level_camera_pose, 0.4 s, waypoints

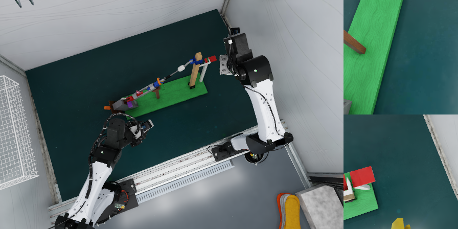R 225 754 404, 7 81 58, 99 -11 3, 16. L -125 936 181, 53 67 52, 51 24 -83, 41. Camera 1093, 0 97 25, 100 0 0
R556689351507581558599489503016 L469734295553567552551524417041

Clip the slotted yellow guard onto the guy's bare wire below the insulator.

R557693335501582558600505491000 L469733296553565554552526418041
